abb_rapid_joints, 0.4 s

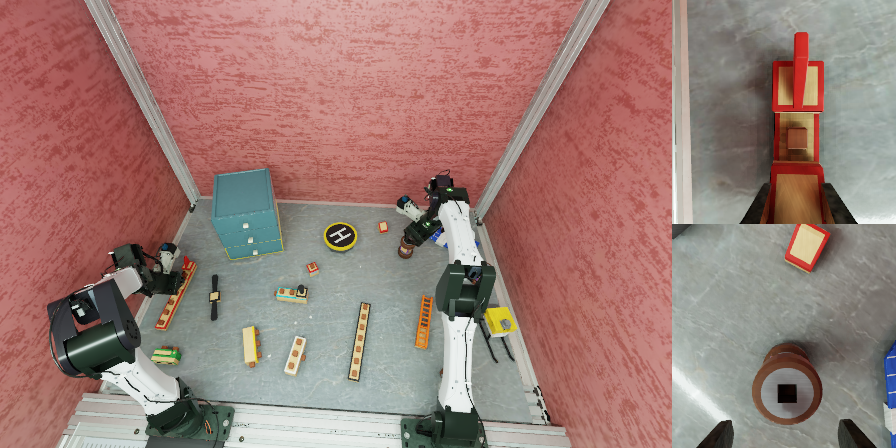R joints -1 143 145 -78 -15 -46, 530 -272 116, 22 24 -95, 72 -69 -1, 64. L joints 33 101 58 -21 18 32, 357 473 44, 50 -4 -87, -6 -100 1, 31. Camera -78 -48 896, 63 3 -77, 6 -100 1
T_ROB_R: MoveAbsJ [-1.5,143.3,145.0,-78.5,-15.0,-45.6], vmax, fine, tool0;
T_ROB_R: g_MoveTo 64.1;
T_ROB_L: MoveAbsJ [32.8,101.2,57.9,-21.2,18.0,31.8], vmax, fine, tool0;
T_ROB_L: g_MoveTo 30.7;

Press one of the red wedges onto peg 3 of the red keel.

T_ROB_R: g_MoveTo 64.2;
T_ROB_L: MoveAbsJ [32.9,101.3,58.1,-21.7,18.0,31.8], vmax, fine, tool0;
T_ROB_L: g_MoveTo 44.8;
